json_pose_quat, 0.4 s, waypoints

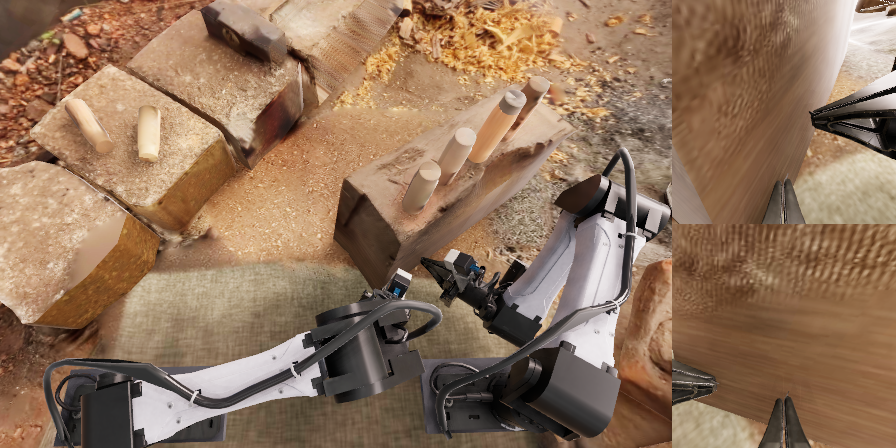R 250 -213 41, 64 74 -22, 76 -65 2, 0. L 215 -147 34, 82 -48 -32, -51 -86 0, 0. Camera 53 -4 784, 37 -2 -93, -3 -100 1
{"right": {"position": [0.250, -0.213, 0.041], "rotation": [0.254, -0.705, -0.335, -0.572], "gripper": 0.000}, "left": {"position": [0.215, -0.147, 0.034], "rotation": [0.154, 0.782, -0.214, 0.564], "gripper": 0.000}}

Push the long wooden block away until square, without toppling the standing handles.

{"right": {"position": [0.253, -0.215, 0.042], "rotation": [0.249, -0.701, -0.342, -0.574]}, "left": {"position": [0.217, -0.145, 0.035], "rotation": [0.153, 0.781, -0.218, 0.565]}}
